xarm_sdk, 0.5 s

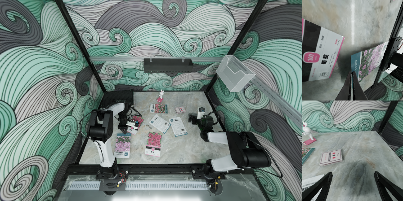R 386 -314 80, 91 -4 -41, -5 -100 1, 90. L 251 263 46, -46 -1 -89, -89 -1 46, 2. Camera -55 60 795, 64 0 -77, 0 -100 0
right.set_servo_cartesian([386.0, -314.4, 80.4, 178.9, -65.5, -1.5])
right.set_gripper_position(850)
left.set_servo_cartesian([250.6, 263.4, 46.0, 152.5, -0.3, -89.5])
left.set_gripper_position(21)

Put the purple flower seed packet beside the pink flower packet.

right.set_servo_cartesian([386.1, -314.4, 80.6, 178.8, -65.6, -1.5])
left.set_servo_cartesian([245.6, 263.3, 23.0, 150.5, 0.3, -90.0])
left.set_gripper_position(0)
